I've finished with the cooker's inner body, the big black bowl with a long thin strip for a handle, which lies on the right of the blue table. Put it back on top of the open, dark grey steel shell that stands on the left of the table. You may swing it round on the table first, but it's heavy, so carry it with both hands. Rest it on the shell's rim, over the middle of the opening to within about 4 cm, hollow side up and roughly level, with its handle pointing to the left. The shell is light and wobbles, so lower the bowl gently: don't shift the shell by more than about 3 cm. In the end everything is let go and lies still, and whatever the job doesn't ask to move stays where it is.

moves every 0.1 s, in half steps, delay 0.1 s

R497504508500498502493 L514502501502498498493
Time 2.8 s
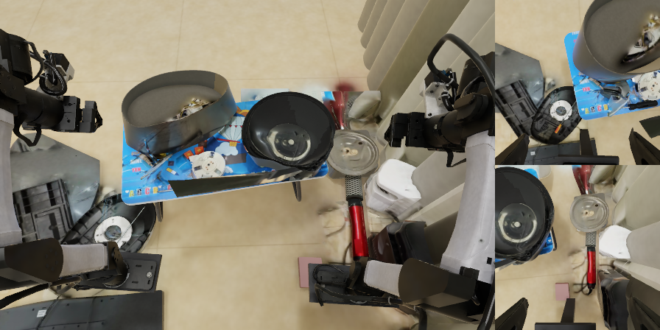C562 R589634340503589545600501492092 L412635351502590543600500496092

R493510517502498504493 L526504502502496498493
R489520535505494510500 L553504503505492493500
R482528550507492513500 L573500504509490491500
R479524538505492514500 L554496499507488493500
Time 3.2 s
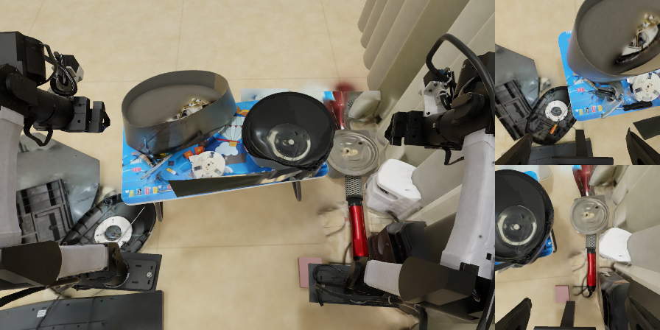C562 R589636344501588547600502493086 L420637352504590543600497496086

R473526538503490516500 L552496497507484493500
R470524547508490517500 L560500503509482491500
R469530557508488519500 L577504503511482489500
R467536555506488522500 L577504503511478489500
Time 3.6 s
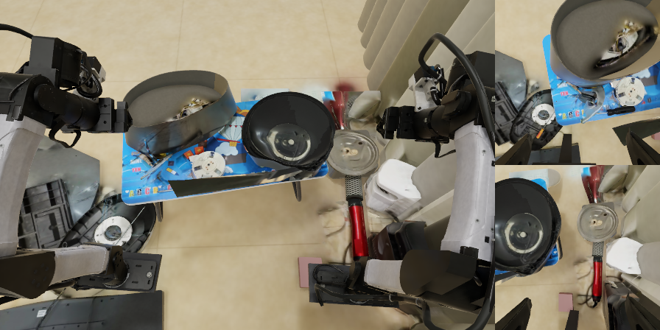C562 R587641352494587549600508498086 L432639353506589545600493499086

R465534555506488524500 L575504503509476489500
R465532555508488523500 L571506504509476489500
R465532555508488523500 L571510510509476489500
R465534553506488524500 L571516512509476489500
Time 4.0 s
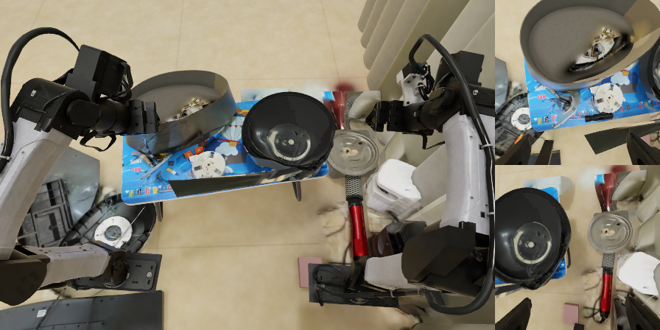C562 R584647361485584552599516504086 L447640353509586550599487505086

R465534553506488524500 L573520514507476489500
R465534553506488524500 L571522514507476489500
R465534553506488524500 L572522518509476489500
R464534551506488524500 L572522518509476489500
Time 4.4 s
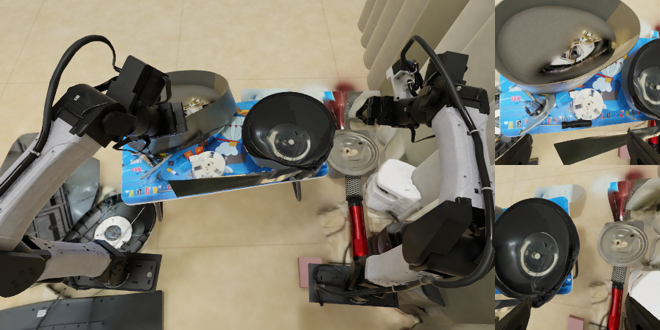C562 R581653370475580554597523510086 L461644355510583554597481511086

R464536551506488524500 L570526518507478489500
R466536551506488524500 L570528520509478491500
R466536551504488524500 L570532520509478491500
R468538549504486524500 L568536522509480491500
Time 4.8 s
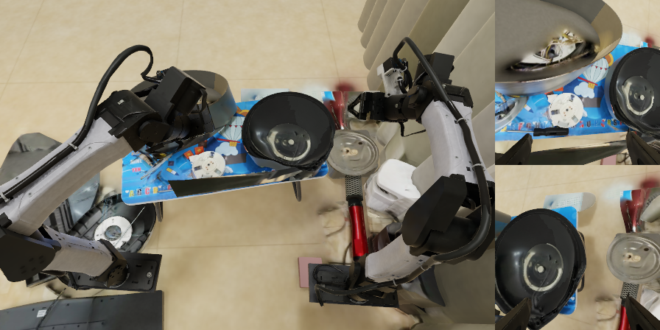C562 R579659379466576556594530516086 L475648358511581558595474518086

R468538551506486524500 L564540524507480491500
R470532551508488521500 L562542525507480491500
R470532549506488522500 L562546525507482493500
R470534547506488522500 L560548525509484493500
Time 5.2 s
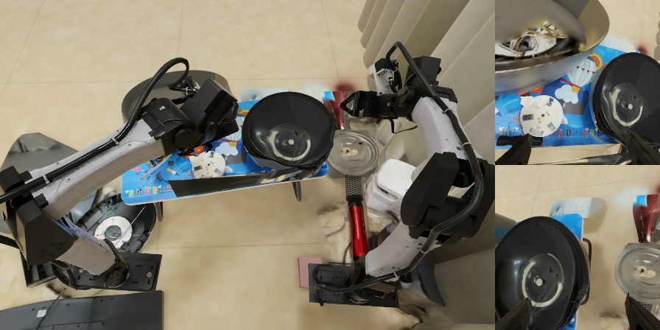C562 R577667387458571556590537521086 L487656362510578562592468525086

R470534551506488522500 L558548523509486493500
R470532549508488521500 L550558522506488495500
R468530547510488519500 L544566522504490498500
R468526543510490519500 L540572521504492500500
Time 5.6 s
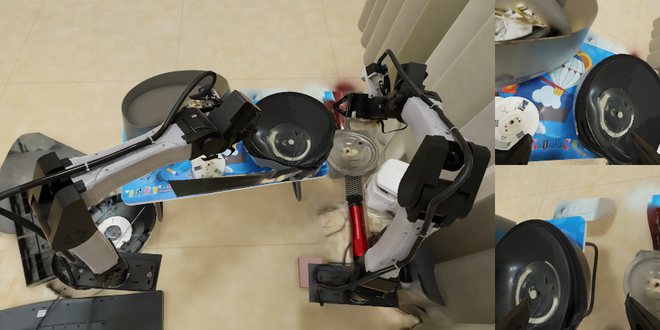C562 R574677394450567555586543526086 L497665367511575565588463528086

R463532535508490517500 L534578517502494502500
R462540527505492516500 L529582515502496504500
R460548520503492516500 L527584516501498506500
R458554506499492514500 L525580512501498506500
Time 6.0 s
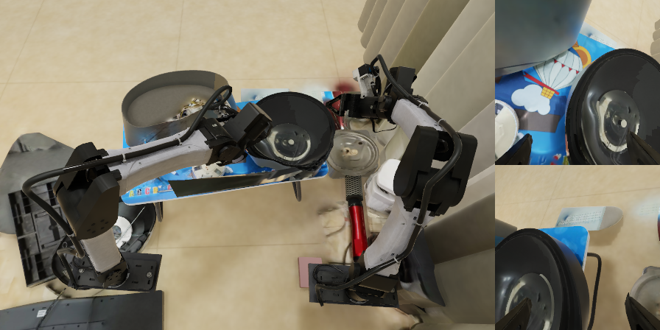C562 R571683401445561557584545532086 L502677371511575566587461530086

R462556497495494512500 L523572508
R465546495495496512500 L518556504
R470534497497496510500 L514546505
R473528494497496510500 L512538503
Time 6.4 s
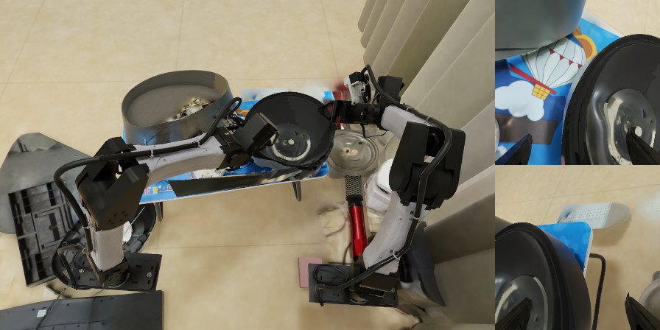C562 R567690401443560556582547533086 L506687372510575565587462531086

R475526494497496508500 L510536503
R479522494497498508500 L508528499
R479520494497498508500 L508526499
R481518494497498506500 L508522499
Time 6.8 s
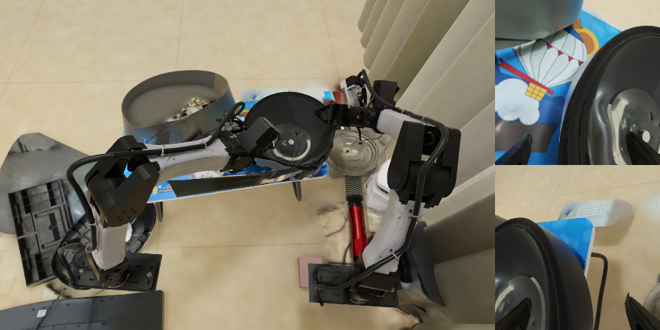C562 R566693400442559556581548533086 L507691373510575565587462531086

R481518494497498506500 L508524499
R484516495497498506500 L506520499
R484516495497498506500 L506518499
R484516495499498506500 L506518499
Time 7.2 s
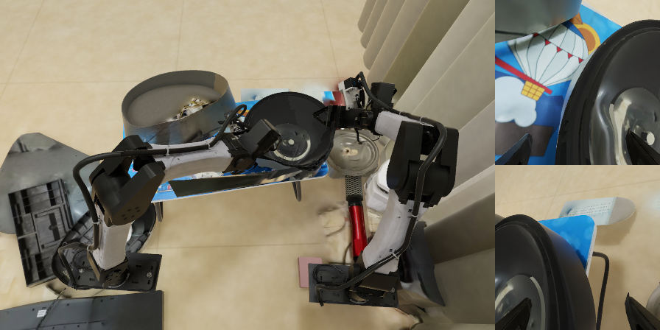C562 R565694400442559556581548533086 L508694373510575565587462531086

R484514495499498506500 L506514499
R486514495497498506500 L506512499
R488512497496498504500 L504508500
R488510497496498504500 L504506500
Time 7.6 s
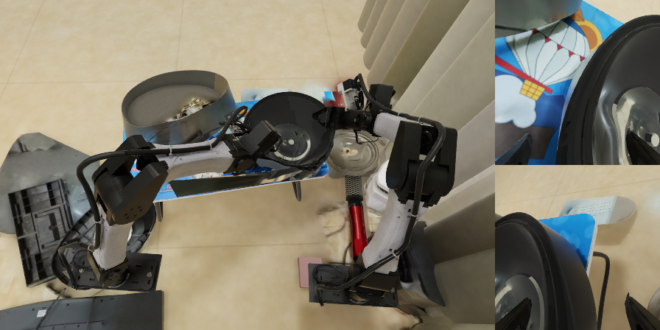C562 R564695400442559556581549533086 L508695373509575565587462531086

R488508497498498504500 L504506500
R488508497 L504506498
R490508497 L504506498
R490506499496498504500 L502506498
R490506499 L502504500
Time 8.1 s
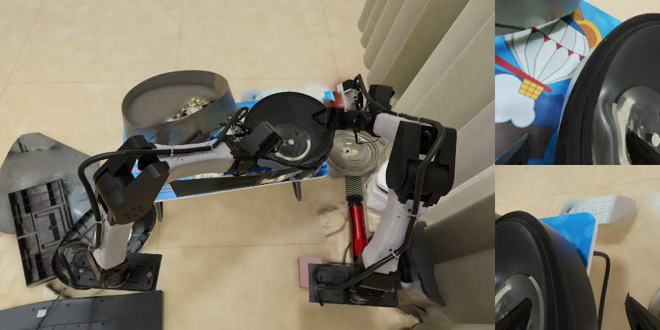C562 R564695400442559556581549533086 L509695373509575565588463531086

R490504499 L502504500
R490504501 L500504500
R490506501 L502504500
R490504501 L502504500
R490504501 L502504500
R490504501
R490504501
R490504501
R490504501
R490504501
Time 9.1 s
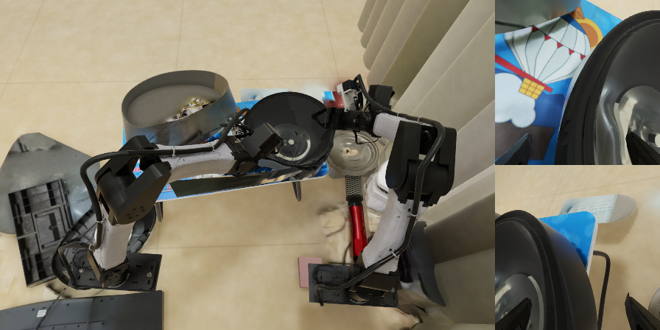C562 R564696399442559555581549533086 L508696373508575566588464531086

R492500501
R494496501
R496494502
R496494502
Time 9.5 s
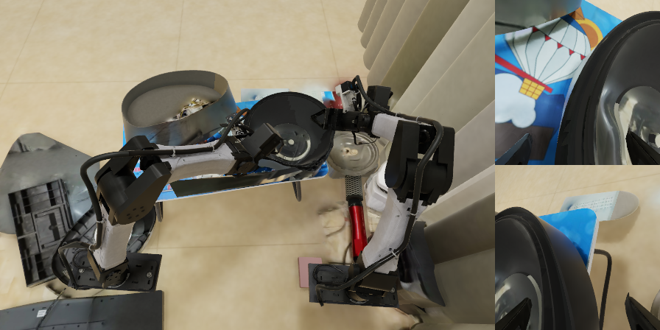C562 R563697399441559555580550532086 L508696373508575566588464531086

R496494502
R496494502
R496494502
R496494502
R498494502
R498494502
R500496502
R500496504
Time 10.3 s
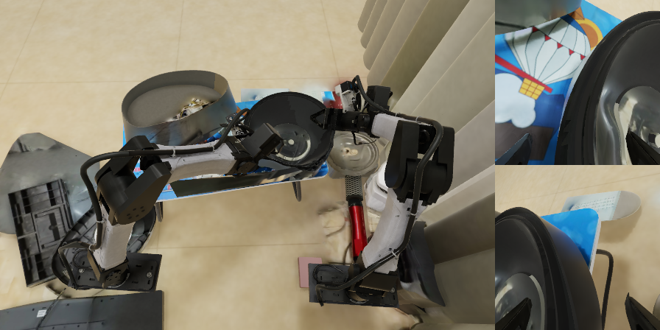C562 R563697399440559554580551533086 L508696373508575566588464531086

R500496504
R500496504
R500496504
R500496504502500500460 L500498502500500500460
R500496504502500500460 L500498502500500500460
R502496504502500500460 L500498502500500500460
R515500507502504496460 L490506499498500504460
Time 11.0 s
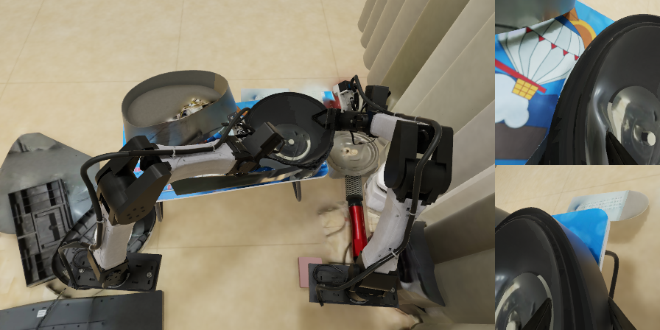C562 R560696399438557553578552535047 L510695373510574567587461530044

R515500507502504496460 L490506497498500504460
R513500507502504496460 L490506497498500504460
R513498507502504496490 L490506497498500504460
R515498507502504496490 L490506499
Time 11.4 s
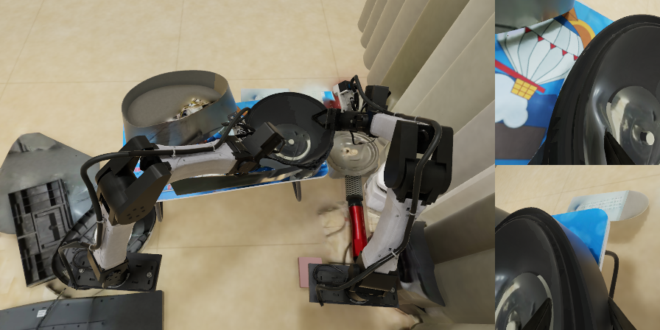C562 R560696399438557553578552535047 L510695373510574567587461530044

R515470511506504497490 L492482501503500506490
R513442515510504499490 L494458505507500507490
R512408521514504503490 L501426510513500509490
R510372527520504504490 L505398516519500510490
R511374531524504504490 L504404520521500510490
R511374535528504502490 L502414522525500508490
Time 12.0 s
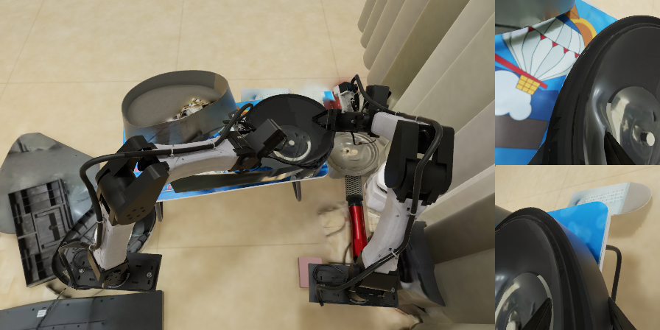C562 R560696397436559550576556532047 L510692372508577563588465532044

R511376537530504499490 L502422524527500506490
R511378535530504497490 L502424522525500506490
R511378535530504497490 L502426522525500506490
R513378537530504497490 L502424522525500506490
R513378537530504497490 L502426522525500506490
R513380535530504497490 L502426522525500506490
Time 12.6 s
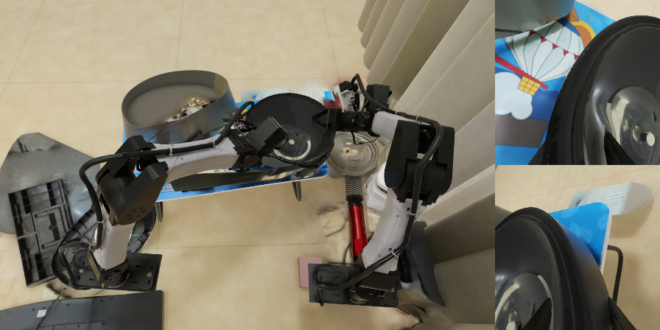C562 R560695397436559550576556532047 L510691372507577564588466532044

R513380535530504499490 L502426522525500506490
R513382535530504499490 L502428522525500506490
R513382535530504499490 L502428520525500506490
R511382533530504497490 L502428522525500506490
R511382533530504497490 L502428522525500506490
R513382533530504499490 L502428522525500506490
R513382535530504499490 L502428522525500506490
R511382533530504497490 L502428520525500506490
R511382533530504497490 L502430520525500506490
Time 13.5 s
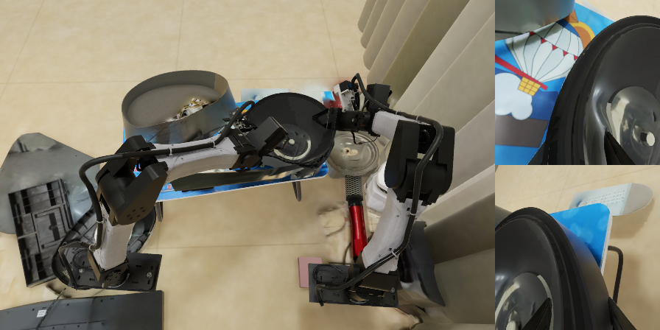C562 R560695398435558550576557532047 L510691372507576564589466531044

R515384533530506497490 L502436520522500504490
R515386535528506496490 L502438518520500502490
R515388533528506496490 L502440518520498500490
R515388533528506496490 L501442516518498500490
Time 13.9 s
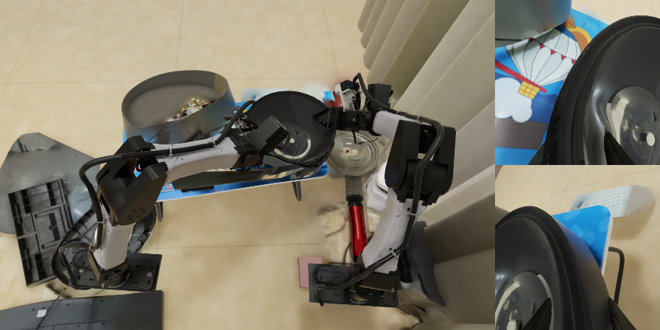C562 R561694398435557550575557532047 L510690373506575565590467530044

R515388533528506496490 L501442516518498500490
R515388533528506496490 L501442516518498500490
R515388533528506496490 L501442516518498500490
R515390533528506496490 L501442516518498500490
R515390533528506494490 L501442516518498500490
R515394529528506494490 L501446514518498500490
R514400527526506494490 L501452512516500499490
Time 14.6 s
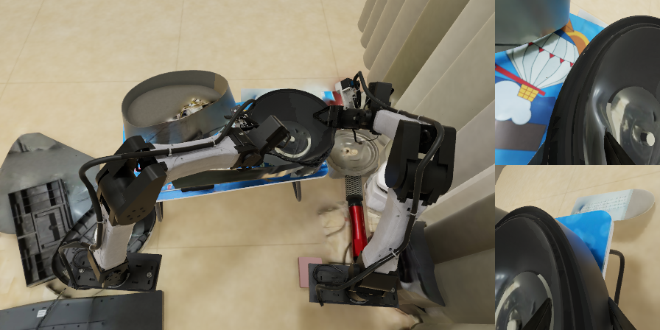C562 R561692399435556551575557534047 L510688374505574567590467529044

R514406525524506494490 L499456508514500499490
R512408523522506494490 L499460506512498499490
R512410523522506494490 L499460506510498499490
R512408523522506494490 L499460506510498499490
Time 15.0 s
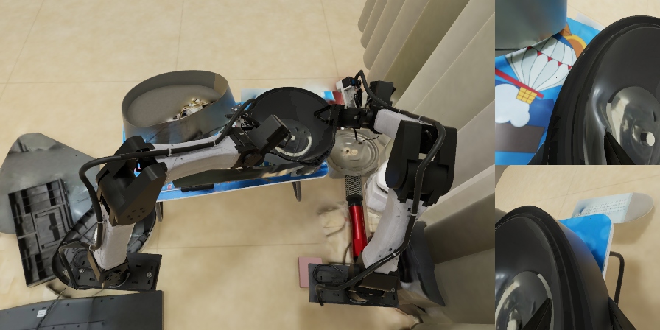C562 R561692399435555551575557534047 L511688374505573568590467529044

R512410523522506494490 L499460506510498497490
R512410523522506494490 L499462506510498497490
R512410523522506494490 L499464506510498497490
R512410523522508494490 L499462506510498497490
R512410523522508494490 L499462506510498497490
R512412521522508494490 L499464506510498497490
R512410523522506494490 L499464506510498497490
R512412521522506494490 L499464506510498497490
R500500500500500500490 L500500500500500500490
hold
R500496502
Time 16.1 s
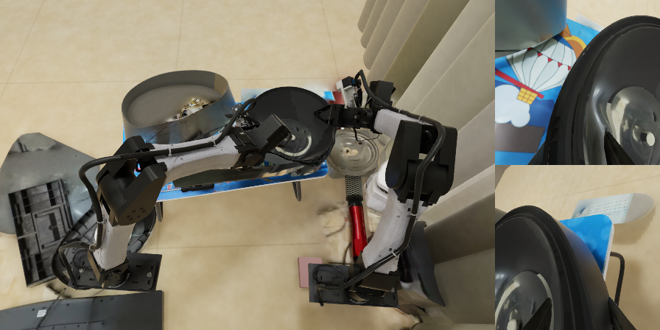C562 R561692399434555551574557534047 L510687374505573568590468529044

R502494502
R502490504
R502490504
R502466502504502498490 L500478502
R502444502506504495490 L498458502502502496490
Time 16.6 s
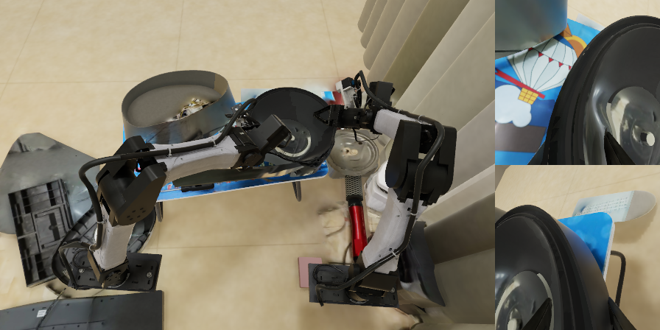C562 R561692399434555551574558533047 L510687374505574568591468528044

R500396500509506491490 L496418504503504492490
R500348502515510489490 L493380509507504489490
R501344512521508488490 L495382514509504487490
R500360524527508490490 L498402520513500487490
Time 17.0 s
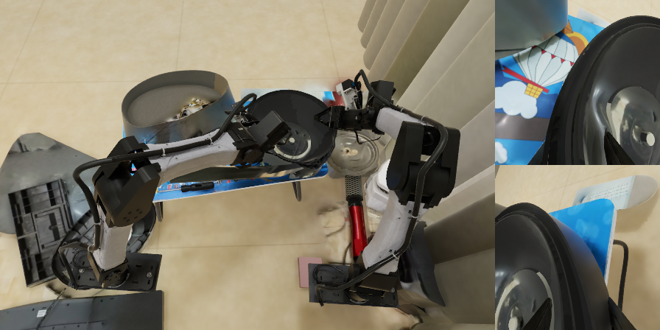C562 R565683399441560555580553528014 L505677374499572569593475528013

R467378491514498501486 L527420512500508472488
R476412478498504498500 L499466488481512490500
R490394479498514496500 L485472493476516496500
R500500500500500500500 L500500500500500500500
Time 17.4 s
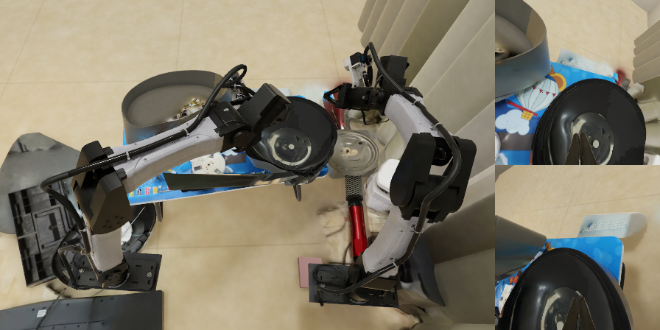C562 R559665398440557556579553530000 L509654376510564576591463520000

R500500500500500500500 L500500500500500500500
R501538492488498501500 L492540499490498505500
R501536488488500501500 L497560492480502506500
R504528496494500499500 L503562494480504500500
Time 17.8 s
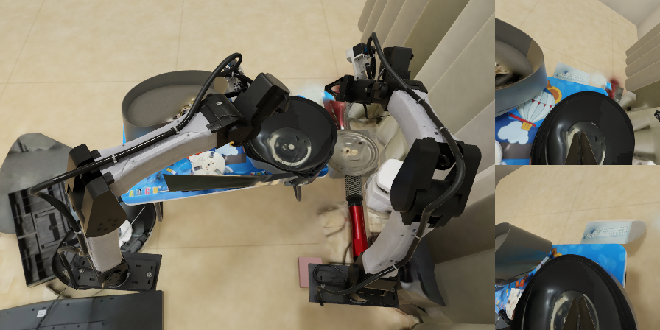C562 R559661399440556558579552531000 L507646378507557582591462518000

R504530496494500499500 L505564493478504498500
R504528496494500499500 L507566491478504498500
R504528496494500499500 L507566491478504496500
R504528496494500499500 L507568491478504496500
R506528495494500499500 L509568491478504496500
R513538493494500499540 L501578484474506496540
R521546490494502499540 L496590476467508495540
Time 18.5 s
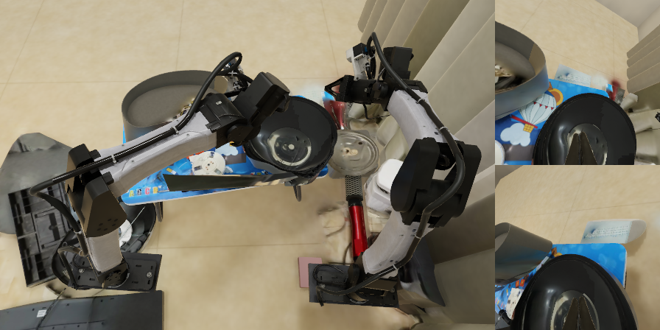C562 R559661399440556558579552531017 L507645378507556582591462518017

R533566485492504497540 L483614461459512492540
R548584478490506497540 L476642450451514490540
R540574478490504497536 L484636457453512492537
R523556482492502497516 L494618472459508494517
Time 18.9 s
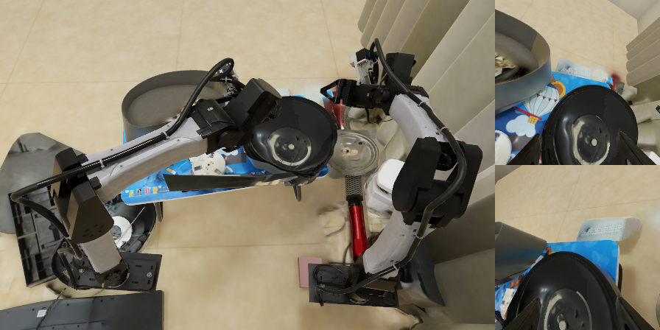C562 R564666398443557559580552528081 L504650373512561578591462516082

R521560482494500497500 L489628471457508492500
R528576477494502497500 L481648462453508490500
R526572478492502497500 L481640464453506492500
R526568476490502497500 L483632463455506492500
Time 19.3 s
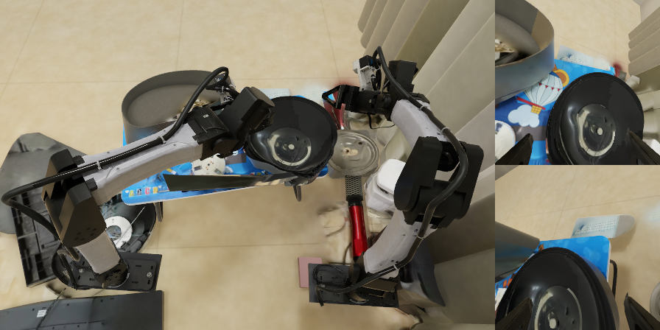C562 R567671397444557560581552527084 L503657370515566573591462515085

R520570478492502497500 L489640463455506490500
R522582474492502497500 L488658459453506492500
R518574474490502499500 L489644463455504494500
R516570475490502499500 L487638463455502496500
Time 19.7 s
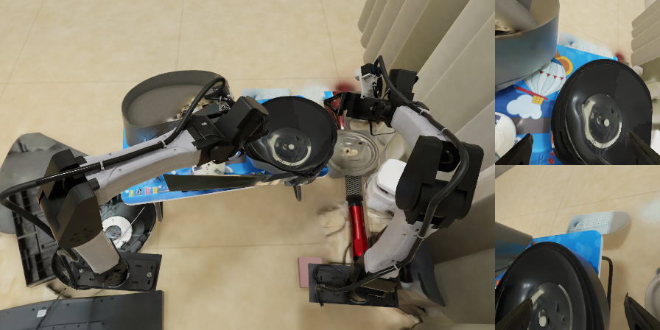C562 R569677395445558560582551526084 L503665368520570569591460514085

R510564479492500497500 L491636467459500494500
R506566477492500497500 L493646466459500496500
R506566477492500497500 L491648467458500498500
R506562477492502499500 L491644467458500500500
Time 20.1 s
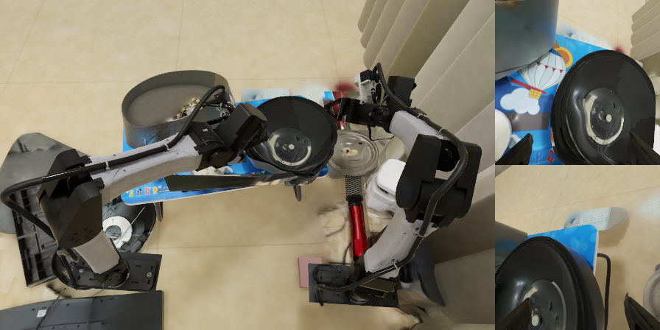C562 R569680395445557561582551526084 L505669367523570568589457514085

R504558478490502499500 L491646467458500502500
R504554478490502499500 L489644467460500504500
R504552480490502499500 L489640467460500504500
R502552480490502499500 L489638465460500504500
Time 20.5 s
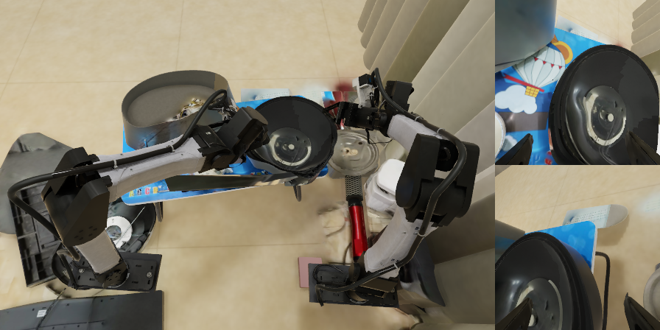C562 R569682394445557561582551526084 L506673368524570567589456514085

R502550480490502499500 L487634465460500504500
R500550480490502499500 L487634465460500504500
R500548480490502499500 L487636465462500503500
R500548480488502499500 L487632465462500503500
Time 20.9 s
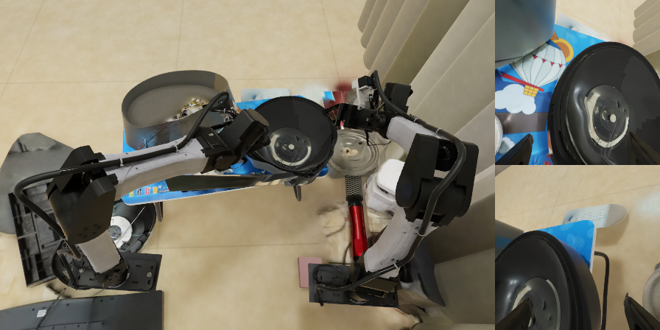C562 R569684394446557562582550526084 L507675368524570567589456514085

R502546480488502499500 L481628464460498505500
R502542482490502499500 L481622466462498503500
R502542482490502499500 L481618466462498503500
R502542482490502499500 L481618466462500503500
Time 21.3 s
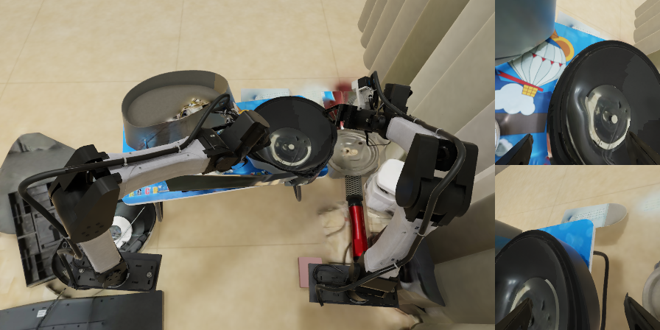C562 R569684394446557562583550526084 L507676368524571567589456515085

R502542482490502499500 L481618466462500503500
R502542482488502499500 L481618464462500505500
R503534484490500499500 L481618464462500505500
R503520490 L481618466462500505500
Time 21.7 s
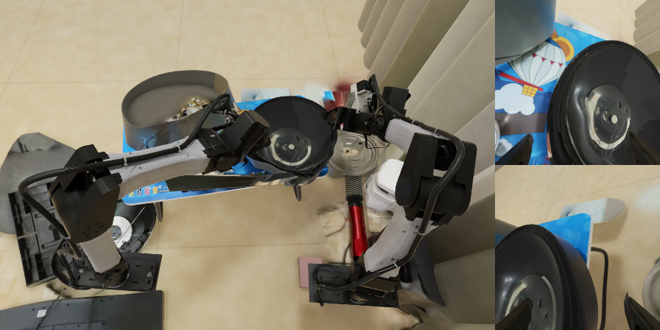C562 R569687393446559560583551524084 L507676368524571567589456515085

R501512492 L481618466462500503500
R499512492 L481618466462500503500
R499512492 L481618464462500505500
R501512492 L481618464462500505500
R501512492 L481618466462500503500
R499512492 L481618466462500503500
R499512492 L481618466462500505500
R499512492 L481618464462500503500
R501512492 L481618466462500503500
R501512492 L481618464462500505500
R499510494 L481618464462500505500
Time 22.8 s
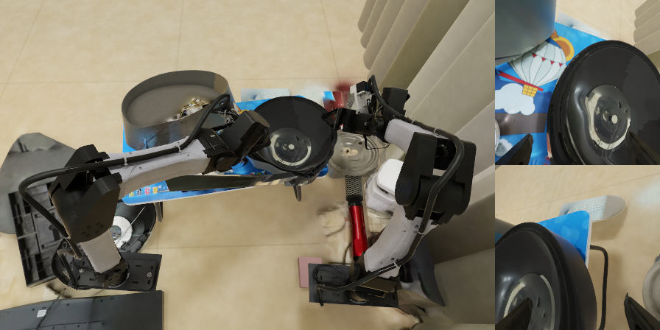C562 R569688392446560560583551523084 L507676368524571567589456515085

R499510494 L481618466462500503500
R499510494 L481618466462500503500
R501510494 L481618464462500505500
R501508494 L481618464462500503500
R499508494 L481618466462500503500
R499506494 L481618466462500505500
R500506496 L481618464462500503500
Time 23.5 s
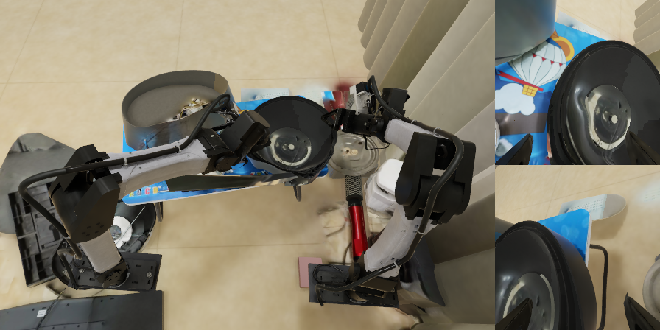C562 R569689392446560559583551523084 L507676368524571567589456515085

R500506496 L481618464462500503500
R500506496 L481618464462500505500
R500506496 L481618466462500505500
R500506496 L481618466462500503500
R502506496 L481618466462500503500
R502504496 L481618464462500503500
L481618464462500503500
L481618464462500503500
R500500500 L500500500500500500500
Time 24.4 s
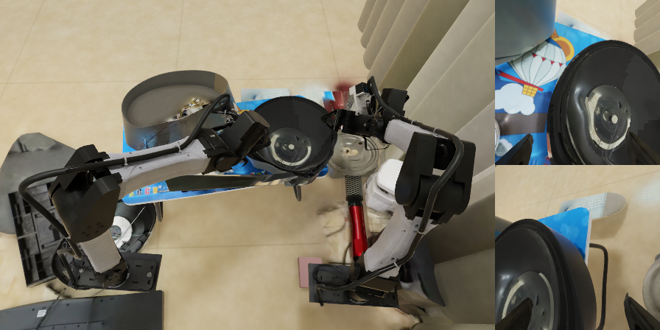C562 R569689392446560559583551524084 L507676368524571567589456515085

hold
hold
L505512492492504497500
L507518487490504495500
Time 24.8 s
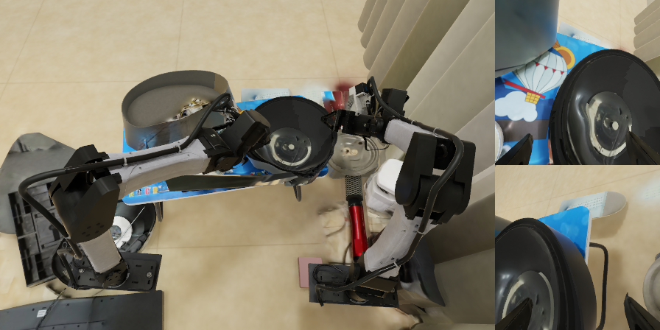C562 R569689391446561559583551523084 L506674370520568570590458515085

L509516487489504493500
L509518487489504493500
L507516487489504493500
R496502502 L507538485483504493500
R492508503504500500500 L505560484478504496500
R488514501 L506584481473504494500
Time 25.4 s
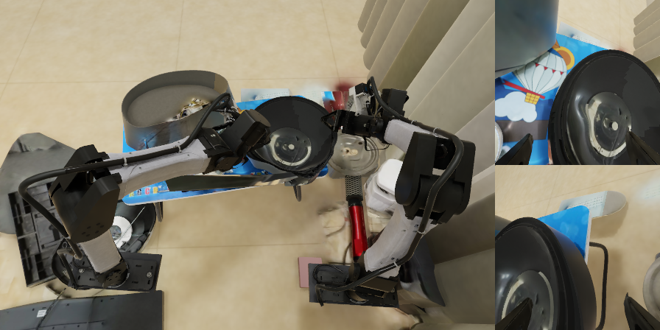C562 R569689392446560559583550524084 L506674370521568570589458514085

R486520497 L508600481470504497500
R482522496500502502500 L506614479468502499500
R484518495 L504620478468502501500
R486516495 L504608480472502500500
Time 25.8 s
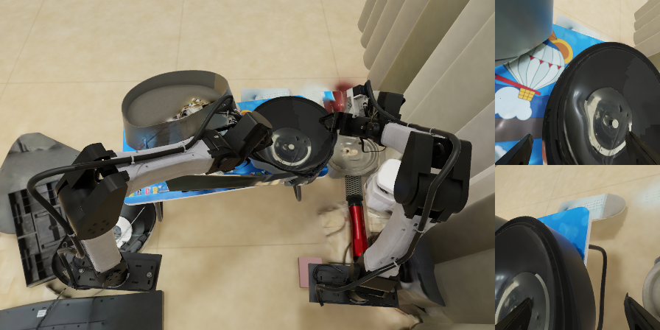C562 R567692392447559561583549526084 L509679370523570568589456515085

R488512497 L500602478474502500500
R490510499 L496596478474502500500
R490508497 L494594476474502502500
R490508497500502504500 L494594474474502502500
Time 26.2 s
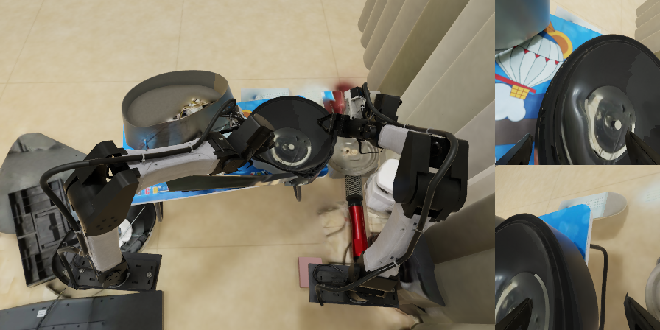C562 R567693392447559561583549525084 L510683370524571567588456515085

R490508497 L494596476474500502500
R492508497 L492590477474500502500
R492508497 L492588477476500502500
R490506497 L492584477476502502500
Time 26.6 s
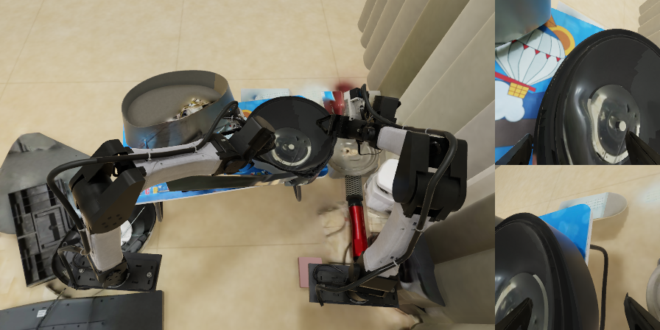C562 R566694392447558562583549525084 L511685371523571566588456516085

R490506497 L492582477476502502500
R490506497 L490582477476502504500
R492504497 L490580477476502502500
R494504497 L490576477478502502500
